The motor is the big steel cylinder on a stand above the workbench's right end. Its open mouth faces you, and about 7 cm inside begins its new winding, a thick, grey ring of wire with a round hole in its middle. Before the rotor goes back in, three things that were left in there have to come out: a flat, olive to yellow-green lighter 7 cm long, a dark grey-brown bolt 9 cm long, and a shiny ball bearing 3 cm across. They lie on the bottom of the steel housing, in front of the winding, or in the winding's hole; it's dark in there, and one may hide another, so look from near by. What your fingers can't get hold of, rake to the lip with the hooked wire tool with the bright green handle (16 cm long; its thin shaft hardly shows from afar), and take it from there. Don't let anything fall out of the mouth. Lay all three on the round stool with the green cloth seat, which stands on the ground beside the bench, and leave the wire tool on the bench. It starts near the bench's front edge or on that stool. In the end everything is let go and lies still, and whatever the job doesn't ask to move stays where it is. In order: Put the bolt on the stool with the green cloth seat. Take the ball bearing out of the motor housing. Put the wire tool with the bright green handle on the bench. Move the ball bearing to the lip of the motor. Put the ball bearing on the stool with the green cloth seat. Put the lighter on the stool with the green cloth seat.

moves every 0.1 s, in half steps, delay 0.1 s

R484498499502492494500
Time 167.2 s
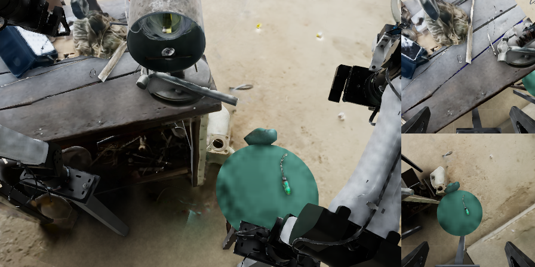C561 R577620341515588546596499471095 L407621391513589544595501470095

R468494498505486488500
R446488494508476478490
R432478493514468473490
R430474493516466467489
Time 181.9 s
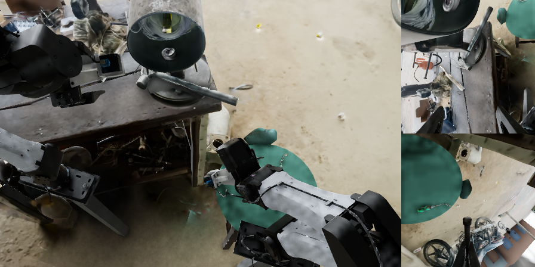C561 R529693336513579560469445578005 L447613347533572560513560421062

R537592485476506502496 L522478496523512514500
R527576482478504502496 L516478501521510512500
R523572486481502507496 L518482501523510514493
R525572490483506509496 L520482501525514516493
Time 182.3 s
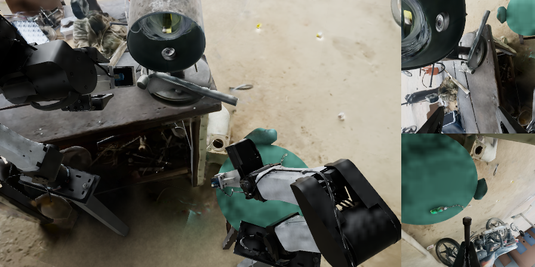C561 R536706336517585549477455586005 L452612345534569563503567426058

R535588482477508508496 L526478498527516518500
R527572480481504507496 L520480499525512516500
R523568484483504511496 L522480500525514516500
R523570486485506513496 L522480500527514516500
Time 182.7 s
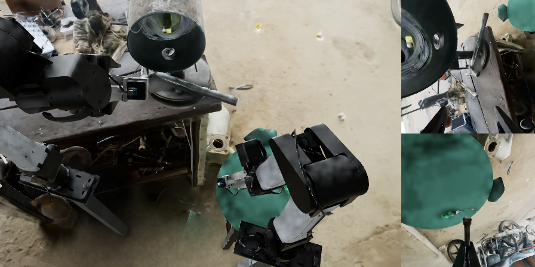C561 R542717335518590540485463592005 L457611343534566566492573432056

R531584480479510515496 L528478500527516518500
R521564485485506511496 L522480502525514516500
R516560497489506515496 L524480502525514516494
R518564497489508517496 L528478502525516516494
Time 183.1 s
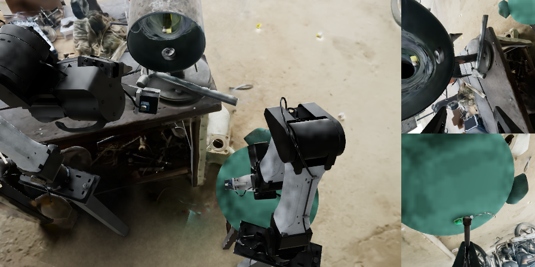C561 R548728334517594531495469595005 L462611342534564569480577439052

R529580486481512519496 L536476499527518516500
R522566477483508515496 L530478500523514514500
R516564475483506517496 L532478504525514516500
R516570471481508519496 L533476508525512518500
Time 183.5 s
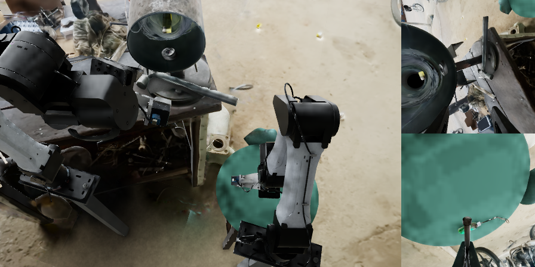C561 R553738335515596525505474596005 L467610341535561571470579447051

R522580467478512523496 L539476509527514518500
R517566461479510519496 L531480510523510516500
R507556458481506519496 L529480516525508518495
R499550458481504519496 L529476520525506518495
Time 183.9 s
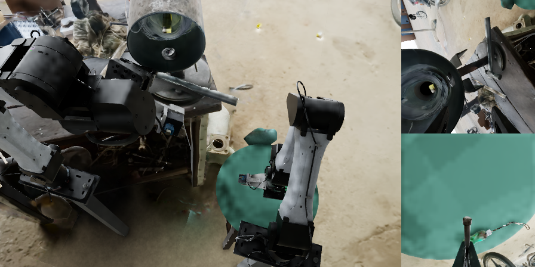C561 R559748336511597520516479596005 L473609340535558573459580456049

R497550456479504519496 L528476524525504518500
R498546450479504519496 L524480524523504518500
R490536447479502517496 L517480521519502515500
R482526443479498515496 L515480521517502513500
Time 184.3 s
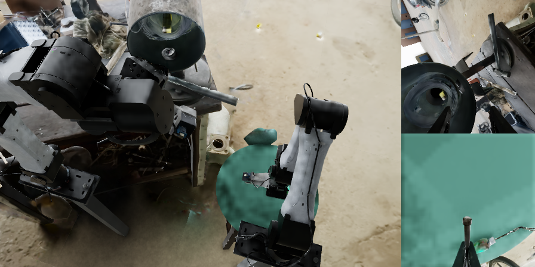C561 R563754338508598518522480596005 L478608342533555577451579463047

R476518440479496515496 L513480521517500513500
R476514444481496513496 L509484521517500513500
R476514444483496513496 L509486521517500513500
R476514444483496511496 L507486521517500515500
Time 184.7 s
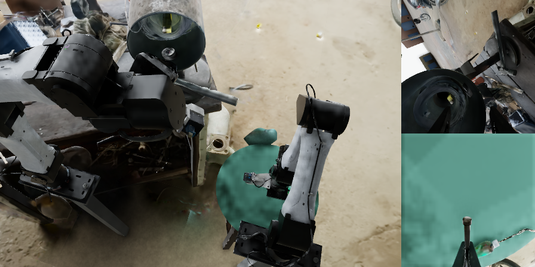C561 R563754338507598517522482596005 L481607344531554578447578467047

R476514444483496511496 L509484521515500513500
R481510455485496509496 L503486516513500511500
R486506465489498507496 L497488514511498509500
R491502479494498504496 L493488512510498507500
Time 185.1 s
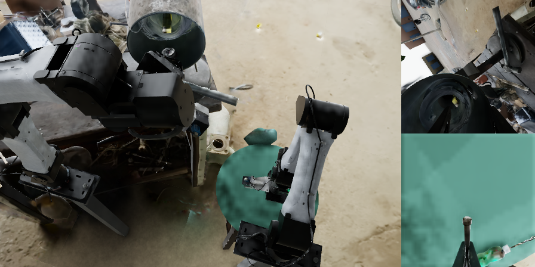C561 R560756333503599512521488597005 L483606345530552580444577470047

R497500490 L493490512510498505500
L493492512508498505500
L493492512508498505500
L493492510508498505500
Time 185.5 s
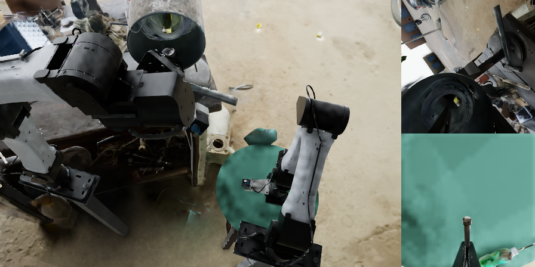C561 R560756331502599510520489597005 L482606346530551581443577471047

L494494506506498502500
L498496504
hold
hold
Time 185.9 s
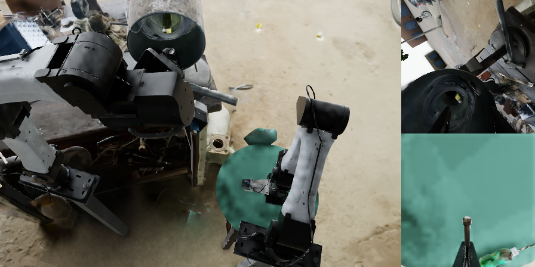C561 R560756331502599510520490597005 L482605346528549582443577473047

hold
hold
R502518502
R502536502
R502536504
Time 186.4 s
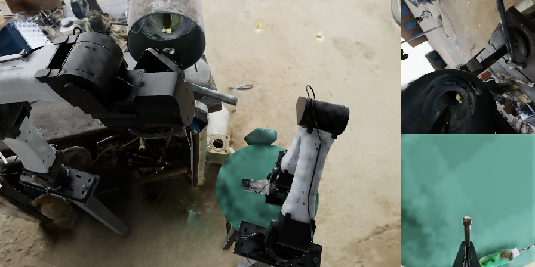C561 R559758330502600509520491597005 L482605346528549582443577473047

R503524510
R506508523506500498496
R507504521506500498496
R505506518506500498496
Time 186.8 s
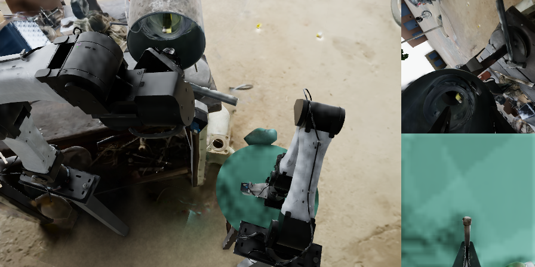C561 R559761329501600507521493598005 L482605347528549582443577473047

R505506516
R505506514504500498516
R505506516506500498516
R505506512504500498512
R502508502
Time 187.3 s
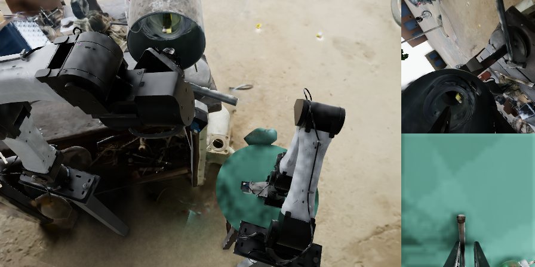C561 R560760330502599510520490597019 L482605347528549582443577473047

R502508502
R502508502
R502508502
R502508502
R502480502
R502454502
R511436509508512505508 L500502502501504508500
R521430517515524511508 L500502506503508516500
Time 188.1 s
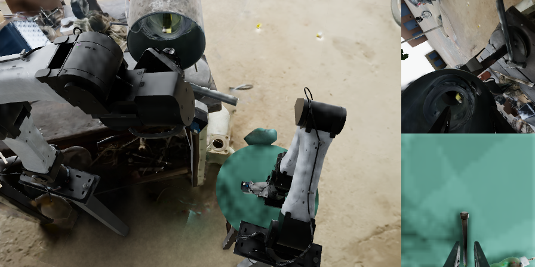C561 R559756330501600509521490597022 L482605347528549582442577473047

R527450522523534518506 L499502510506514530500
R523470522525540522500 L499504514509518541500
R518484523527540522500 L499506514511522549500
R520486533531540522500 L497510514510524553500
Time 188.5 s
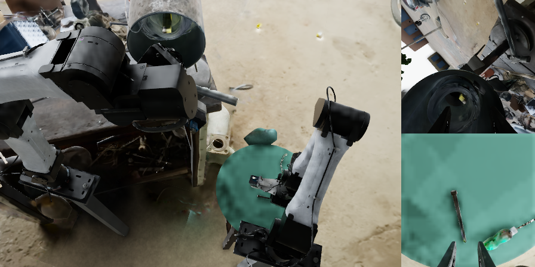C561 R564751329496598518540486591028 L482604349526550583431570480047

R523490538533540522500 L495510514510526555500
R522494534533542522500 L495510514510528557500
R518496529530542524506 L495508514510528557500
R518494529530542524506 L497508514510528557500
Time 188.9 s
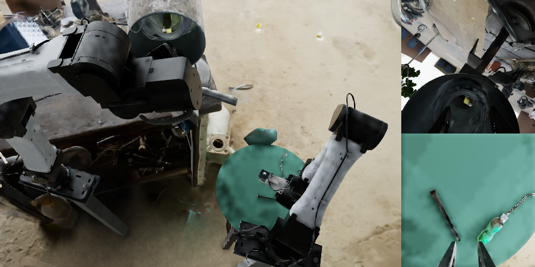C561 R568750331491594533562480576032 L482605353522551583414550493047

R522492532532542524505 L497510516510528557500
R526490534533542522500 L495512518510526559500
R526490532533542522500 L495512520508526559500
R526490534535542522500 L496514522506526559500
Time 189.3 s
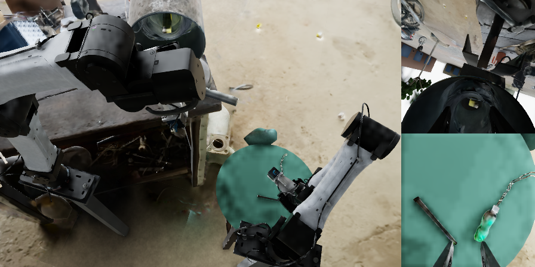C561 R571751333489589544577479561035 L482605356519551584405531503047

R528488534535540522500 L496518528504524556500
R528488534533538520500 L496520528500520552500
R526486536529530514500 L496518522499516540500
R527484538529528512506 L497518514496512530500
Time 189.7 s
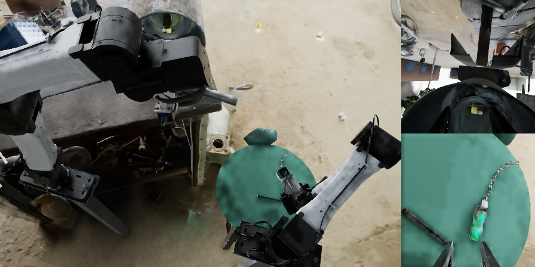C561 R574751333490583555589483542035 L481607361513553584401508510047

R528486534527526512506 L495518510494510522500
R530486532525528512500 L493520510493508518500
R526486528521522510500 L496518506493506514500
R522486528520518507500 L496520504491506511492
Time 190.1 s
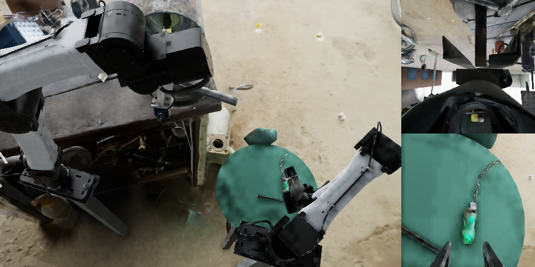C561 R576751335492578562594485530040 L481608364511555583401502512047

R522486526520518507500 L494520504491506509492
R522488524520518507500 L493522508491504509495
R521488521518516505500 L492518503493504510500
R517488521516510503500 L492510499494504506500
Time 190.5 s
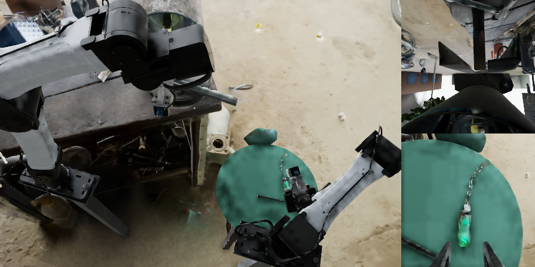C561 R577751336494575566597488522040 L480611366509558581401500512039

R515488521514506501500 L494508496496506506500
R515488519512504499500 L494508496496504506500
R513490517510504499500 L492506495496504506500
R513490515510502499500 L492504495496504504500
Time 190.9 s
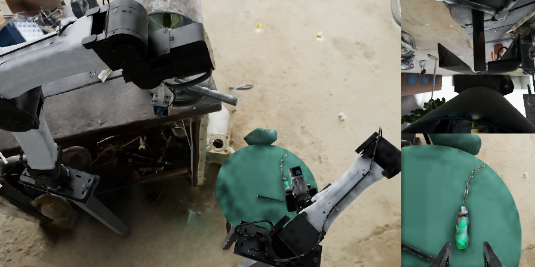C561 R578750337495573568597488520040 L481611366510558581401499512039

R509492513508502499500 L492504495498504504500
R507496509 L492504495
R502498504 L494502496
hold
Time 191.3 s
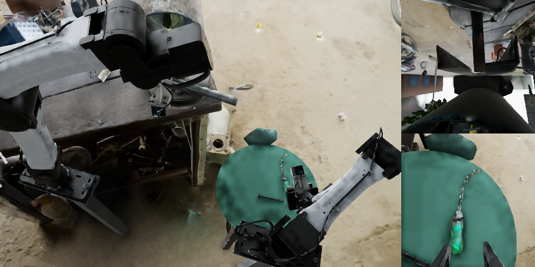C561 R579749338496571570597487518040 L480611365510559580401498514039

hold
hold
hold
R489514513 L498502498500500500492
R480526529498498500500 L498506500500500500492
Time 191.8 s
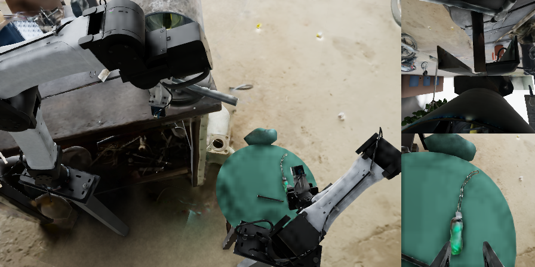C561 R579750339497570571598487518040 L480612365510560580401498514036

R478542533 L500504500500500500477
R486548531 L500502500500498500480
R503544518496506498500 L502502500500500502482
R511538511496508496500 L502504500500500502483
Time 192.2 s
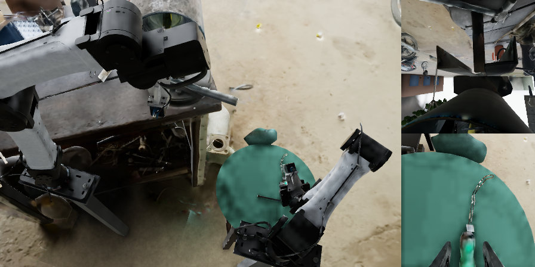C561 R574757344492570571597489522040 L479611365511559580401499514029

R514522507498508496500 L504506500500500502484
R512514503498506494500 L504506500500500502484
R508506501496504496500 L505498492502502502490
R508504499496502494500 L507490484504504502490
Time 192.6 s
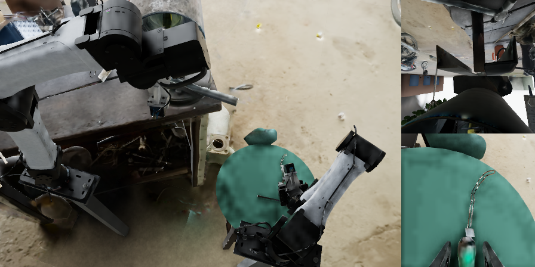C561 R575759345493570571597489520040 L479611365511559580401499514029

R508504499496502494500 L508484476506506500490
R508504499496502494500 L510480471506508498490
R508506499496502496500 L510480475506506494490
R506506498496502496500 L507480480505504492490
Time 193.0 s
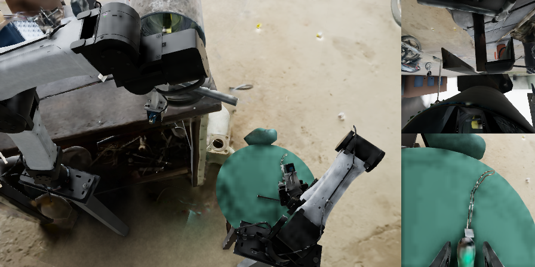C561 R575759345494570571597488520040 L480610360514559579402497520027

R506504498 L505480484505502490490
R504504498 L505478486505502488490
R504504496 L503478484505502488490
R504504496 L503476484505502488490
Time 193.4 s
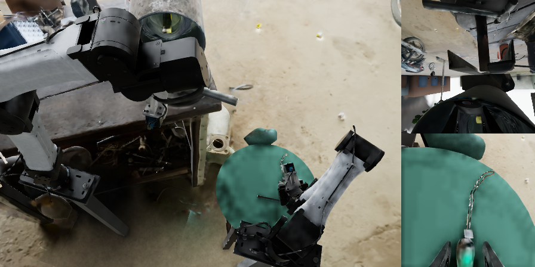C561 R575759345494570571597488520040 L481610358516559579403497522027

R504504496 L501476484503500486490
R504504496 L499476492503500488490
R504504496 L496476496503498488490
R504504496 L496476500503498488490
